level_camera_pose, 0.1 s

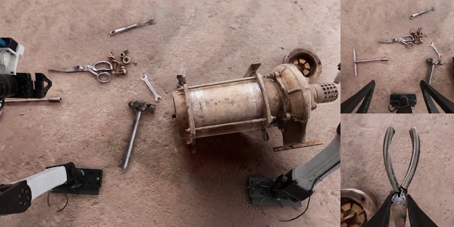R 666 796 367, 28 92 28, 73 -1 -69, 33. L -418 586 241, 3 91 42, 100 0 -6, 95. Camera 882, -2 97 24, 100 3 0
R666699342528592528573499431033 L395646310503591542600500494095

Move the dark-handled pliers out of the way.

R667710340524594525572499431000
